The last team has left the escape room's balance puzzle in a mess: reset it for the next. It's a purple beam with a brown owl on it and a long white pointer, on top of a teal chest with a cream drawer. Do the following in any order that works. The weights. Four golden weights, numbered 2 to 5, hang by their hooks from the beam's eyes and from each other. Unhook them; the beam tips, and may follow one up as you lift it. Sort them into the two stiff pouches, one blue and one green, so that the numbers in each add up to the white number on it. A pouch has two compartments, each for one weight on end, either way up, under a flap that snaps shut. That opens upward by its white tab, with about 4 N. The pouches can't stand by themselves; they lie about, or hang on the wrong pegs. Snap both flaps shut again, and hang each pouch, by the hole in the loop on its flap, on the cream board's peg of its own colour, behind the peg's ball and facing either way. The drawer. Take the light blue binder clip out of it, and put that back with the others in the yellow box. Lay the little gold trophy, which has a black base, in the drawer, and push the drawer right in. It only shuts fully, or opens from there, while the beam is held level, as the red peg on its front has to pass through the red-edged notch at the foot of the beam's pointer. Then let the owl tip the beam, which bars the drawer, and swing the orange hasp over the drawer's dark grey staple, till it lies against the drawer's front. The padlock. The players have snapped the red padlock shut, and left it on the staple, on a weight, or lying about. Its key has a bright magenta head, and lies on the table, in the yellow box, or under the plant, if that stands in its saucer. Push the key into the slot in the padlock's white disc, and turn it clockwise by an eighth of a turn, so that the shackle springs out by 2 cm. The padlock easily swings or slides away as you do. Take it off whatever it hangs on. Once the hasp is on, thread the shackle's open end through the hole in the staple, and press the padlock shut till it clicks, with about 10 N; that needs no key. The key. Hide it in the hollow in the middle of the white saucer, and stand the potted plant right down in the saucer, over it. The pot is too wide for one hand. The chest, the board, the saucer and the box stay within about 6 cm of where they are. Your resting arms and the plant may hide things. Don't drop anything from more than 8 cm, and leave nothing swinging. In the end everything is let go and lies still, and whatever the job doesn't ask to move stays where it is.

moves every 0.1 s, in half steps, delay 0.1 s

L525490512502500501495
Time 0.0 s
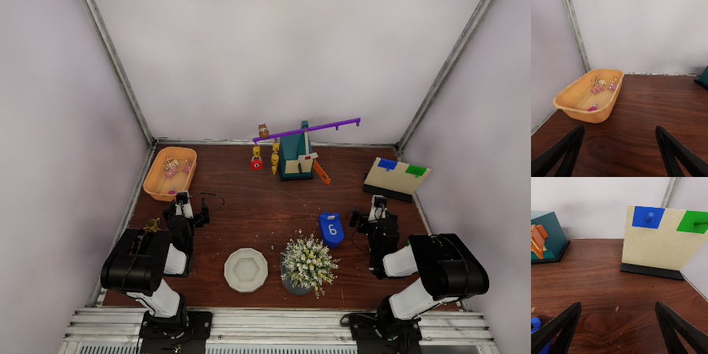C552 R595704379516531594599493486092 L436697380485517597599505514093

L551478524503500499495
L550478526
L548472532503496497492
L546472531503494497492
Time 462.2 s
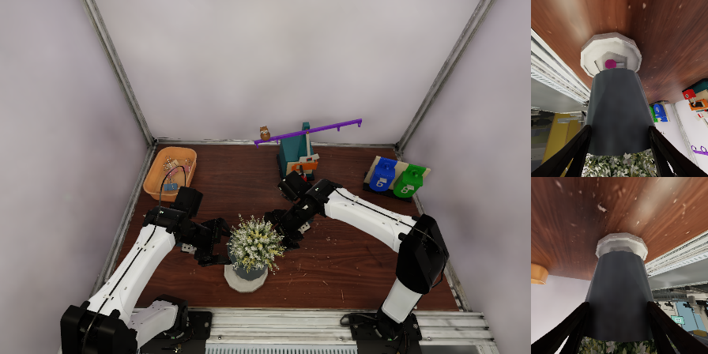C552 R501688336442577474546505411072 L475685332563578505503491600074

R448474495503486520500 L505498509503502486500
R451480493503488520500 L506504507503502488500
R449484493503488520500 L506508507503502488500
R447486494503488520500 L503510508503502488500
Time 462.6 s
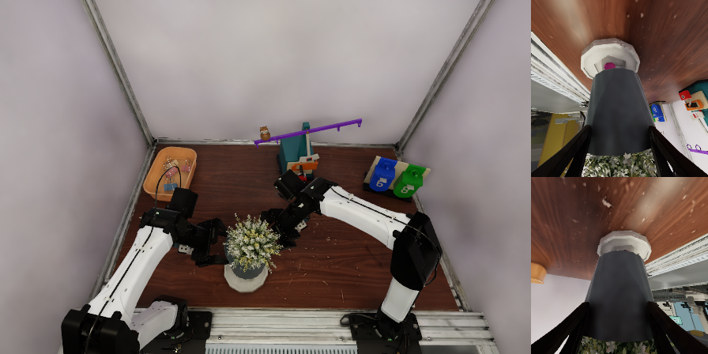C552 R500688337442577474546505412072 L474685332563577505502491600074

R446486496504488521500 L503510510504502489500
R448482495504488521500 L504504510504502489500
R453476494504488521500 L509498510504504489500
R455472495504490521500 L511496511504504489500
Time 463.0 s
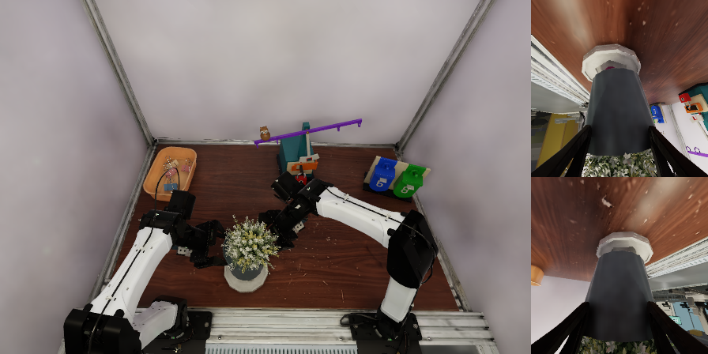C552 R499690337443577473547504412072 L473687332563577505501492600074

R455472493504490521500 L512496509504504489500
R455472493504490521500 L512496509504504489500
R455472493504490521500 L512496509504504489500
R457472494504490521500 L512496509504504489500
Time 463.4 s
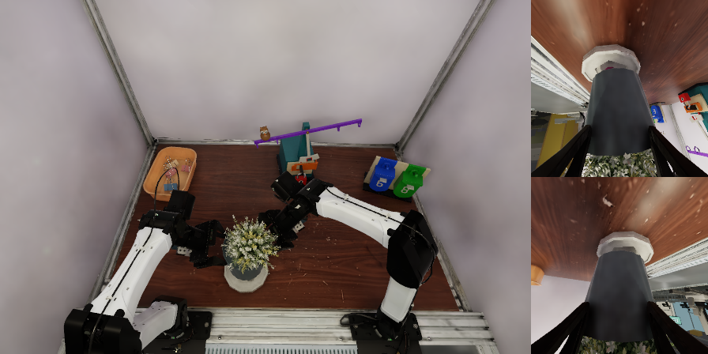C552 R499690337442577473547504412072 L472687332563577506502492600074

R457472494504490521500 L513496510504504489500
R457472494504490521500 L514496508504504489500
R457480489502488518500 L511504504499502491500
R455490484500488517500 L511514500495502491500
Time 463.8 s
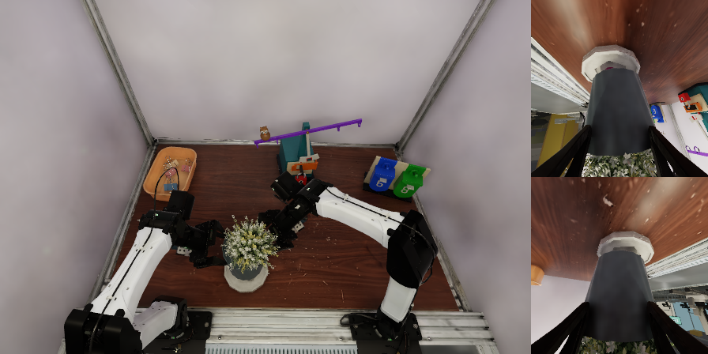C552 R499690337442577473547504412072 L472688332563577506502491600074

R455492482500486517500 L510520497493502491500
R455492482500486517500 L510520497493502491500
R455492484500486517500 L511518500490502492500
R458494487500488517500 L512518503488502491500
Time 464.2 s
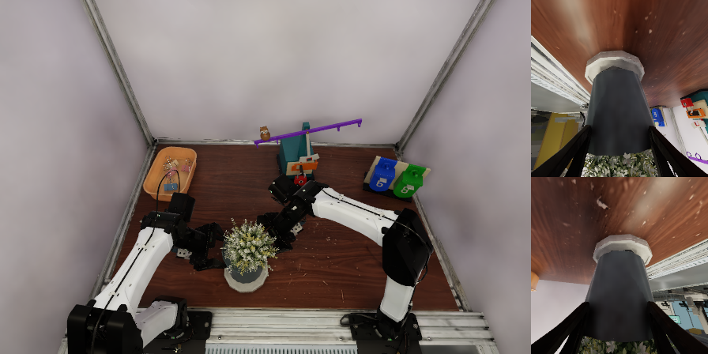C552 R498693336445578471548501412072 L472691331563578503501496600074

R458496487500488517500 L513522505486502492500
R458496487500488517500 L513522505484502491500
R458490487502488518500 L513516505488500491500
R457488489501490520500 L513508505493500491500
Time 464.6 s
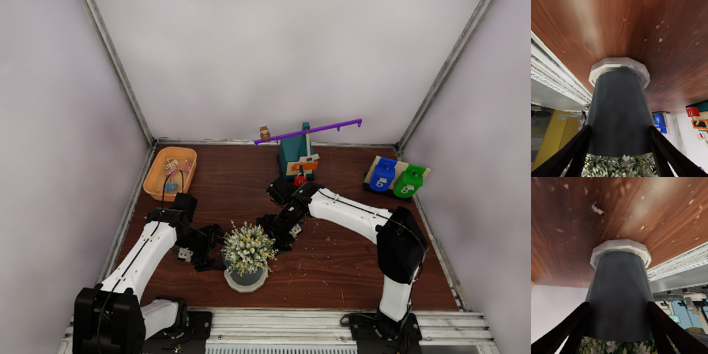C552 R498696335447579469549498413072 L472695331562578495502505600074

R471496493502494516500 L506506507507500494500
R480504496505496515500 L499512504514500497500
R491512501507500514500 L492516503522500500500
R502516505511502511500 L486518503525498501500
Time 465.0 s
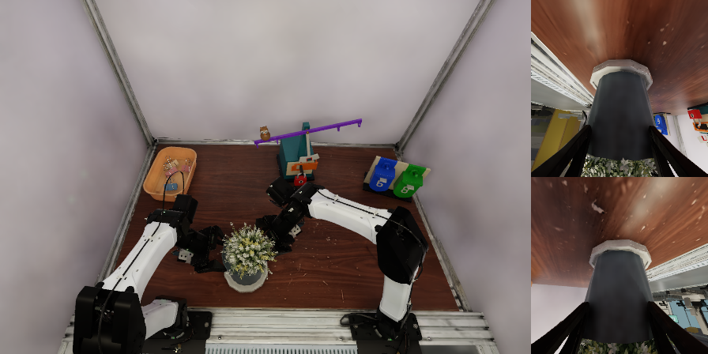C552 R498697335446578468550499413072 L472696330563578497502503600074

R512504513510502506500 L476508506518500503500
R521496517507502503500 L470498505511500504500
R538482524503502499500 L455486504500500504500
R552470525498502495500 L445476497491502505500
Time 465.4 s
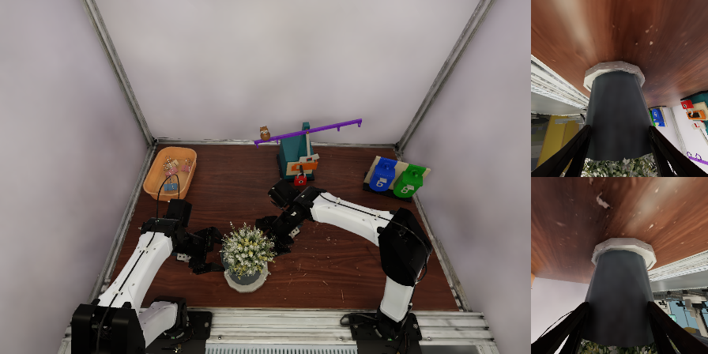C552 R497697336441575470550505414072 L469695332565576506501492600074

R565466530494502493500 L445466493487502506500
R569468526494500493500 L454468481483506504500
R568482512493498491500 L464472473481508503500
R555496498492498488500 L473484470481508503500
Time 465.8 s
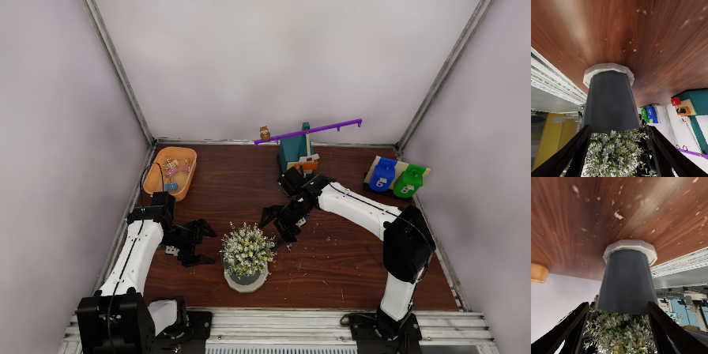C552 R502691342439574471548506412072 L463689334565576506499493600074

R550496494492498488500 L483494472483506504500
R546496497494498489500 L490502472487504506500
R545496501493498491500 L489504478489502506500
R544500503493500491500 L490504483489502506500
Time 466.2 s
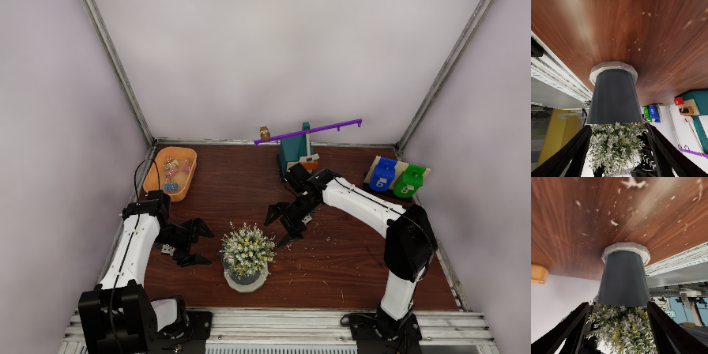C552 R507689344440574469549503413072 L461688333566575502501496600074

R542502502493500491500 L489504485491502507500
R539506498494500489500 L490504487491500507500
R539504500494500489500 L490506492493500506500
R537506500494500489500 L491506494496500505500
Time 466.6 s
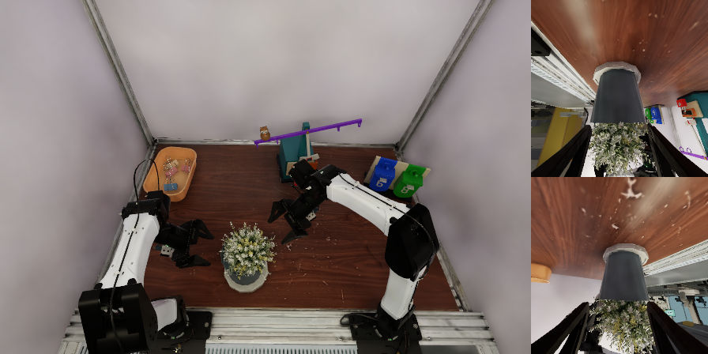C552 R509688345440574469549503413072 L461688331565576499502499600074

R533510498494500489500 L494504498
R528514494492500488500
R526516493492500488500
R524516494492500488500
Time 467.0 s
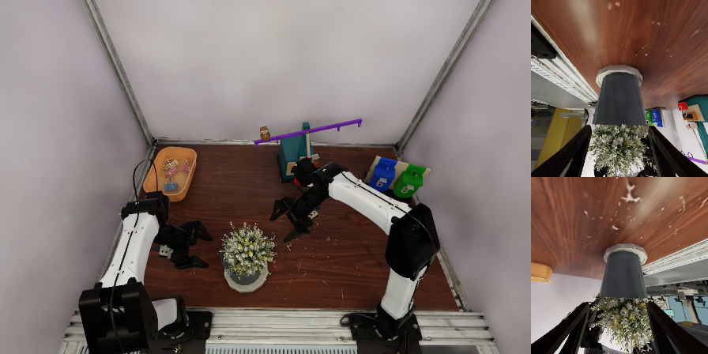C552 R510687345440574469549503413072 L460688331564577498502501600074

R524518494492500488500
R521516496493502491500
R516512498497502492500
R512508498
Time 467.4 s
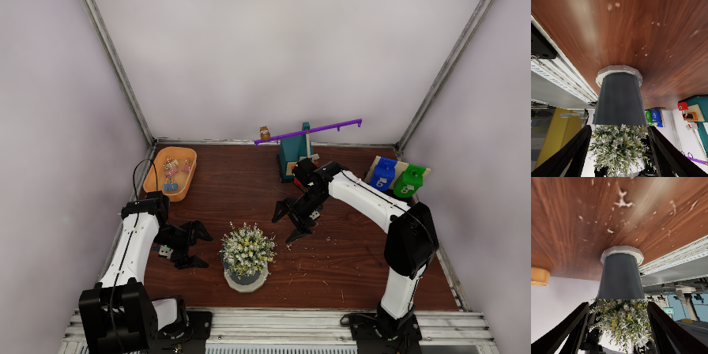C552 R512687345442574466549499413072 L460688331564577498502501600074

R507508499
R505508498
R503506499
R503504499
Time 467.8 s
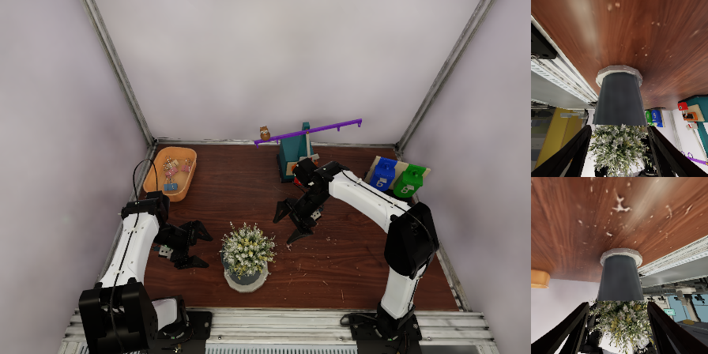C552 R513688345443575467549498413072 L460688331564577498502501600074

hold
hold
hold
hold
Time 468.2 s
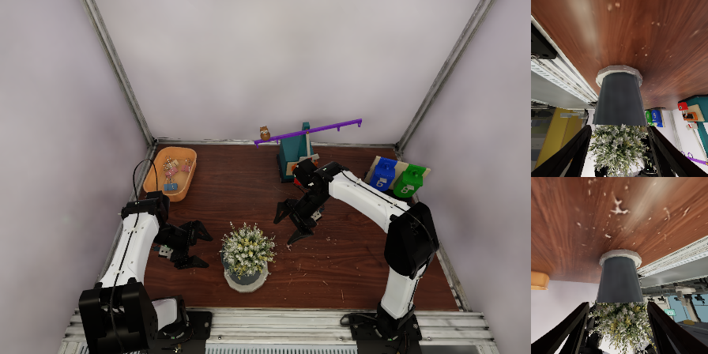C552 R514689345444576466549498413072 L460688331564577498502501600074

hold
hold
hold
hold
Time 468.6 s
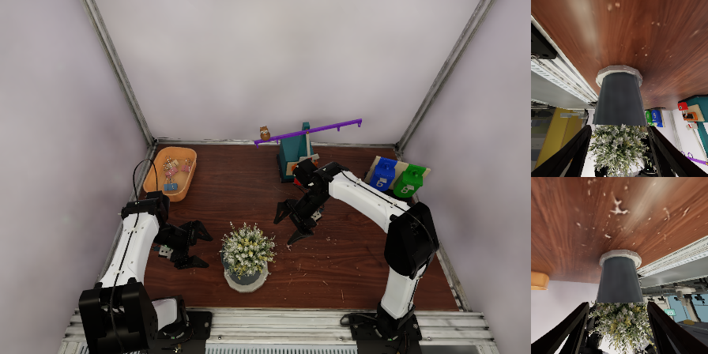C552 R514689345444576466549498413072 L460688331564577498502501600074

hold
hold
hold
hold
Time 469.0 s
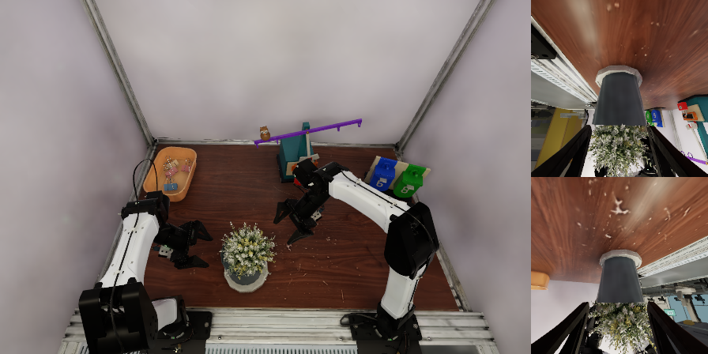C552 R513689345444576467549498413072 L460688331564577498502501600074

hold
hold
hold
hold
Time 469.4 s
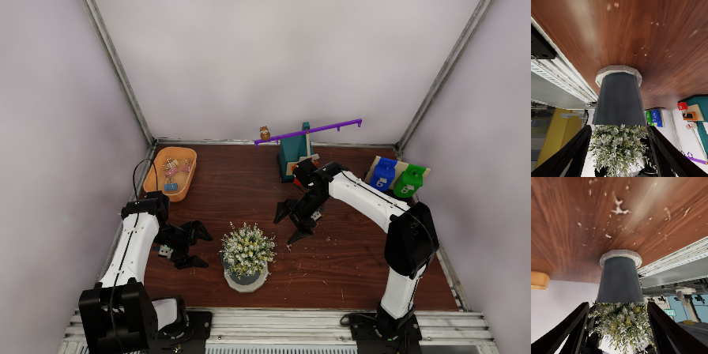C552 R513689345444576467549498413072 L460688331564577498502501600074

done
